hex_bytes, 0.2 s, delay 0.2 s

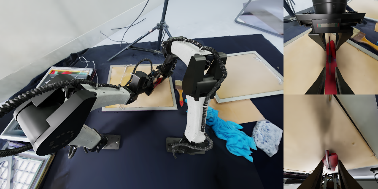R 120 504 342, -23 94 -23, 68 -1 -73, 34. L 64 488 293, 62 57 54, 66 -1 -75, 23. Camera 543, -2 91 41, 100 2 0

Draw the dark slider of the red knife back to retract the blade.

800800800800800800FFF7FB7FA800800800800C55
